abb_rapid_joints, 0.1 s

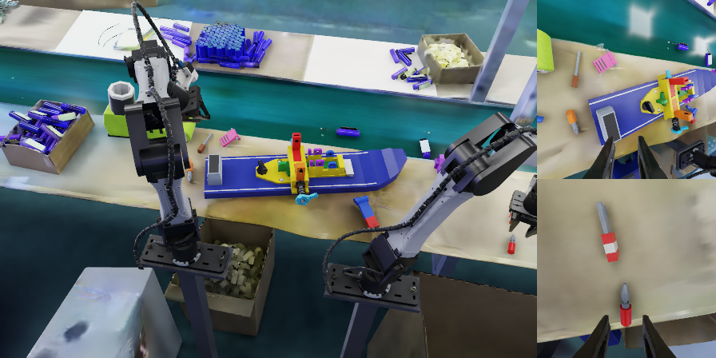R joints -61 116 89 -63 0 -44, 186 -550 49, 0 1 -100, -29 -96 -1, 34. L joints 24 78 70 -68 33 13, 283 242 190, 40 -42 -81, 0 -89 46, 25. Camera -579 -89 970, 66 12 -74, 19 -98 0
T_ROB_R: MoveAbsJ [-60.6,116.5,88.7,-63.0,-0.3,-43.9], vmax, fine, tool0;
T_ROB_R: g_MoveTo 34.3;
T_ROB_L: MoveAbsJ [23.6,78.0,69.9,-67.9,33.3,13.5], vmax, fine, tool0;
T_ROB_L: g_MoveTo 24.9;

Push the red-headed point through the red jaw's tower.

T_ROB_R: MoveAbsJ [-61.1,116.9,84.9,-58.4,-1.1,-45.8], vmax, fine, tool0;
T_ROB_R: g_MoveTo 35.0;
